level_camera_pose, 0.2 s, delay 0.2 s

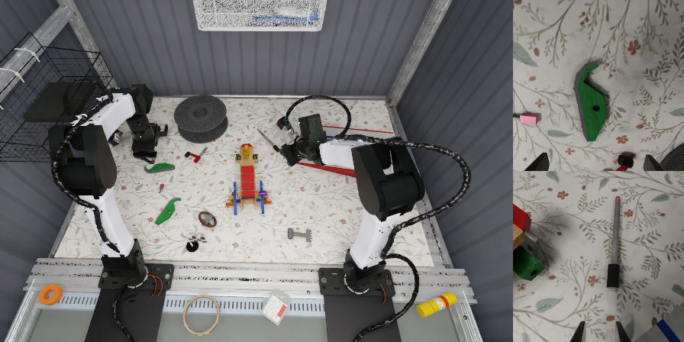R 86 755 601, -44 71 55, 77 -2 64, 22. L -354 730 575, -6 100 6, -5 -6 100, 70. Camera 818, -1 83 56, 100 1 0
R522689400456571555577498564022 L411682394494600506495494600070

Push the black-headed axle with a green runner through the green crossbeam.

R521692405461572557583500556021 L410689393501600500483500599071
